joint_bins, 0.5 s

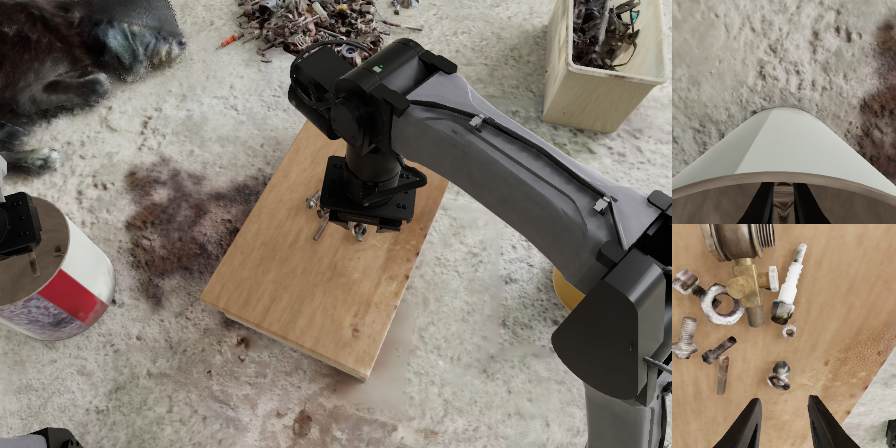R joints 43 118 114 -83 1 52, 297 -33 156, 2 3 -100, -16 -99 -3, 35. L joints 20 85 60 -48 1 0, 296 420 106, 26 9 -96, 33 -94 0, 15. Camera 2 -3 723, 46 1 -89, 0 -100 -1

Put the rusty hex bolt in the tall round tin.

128 133 128 128 129 128 99 128 130 119 139 128 128 29
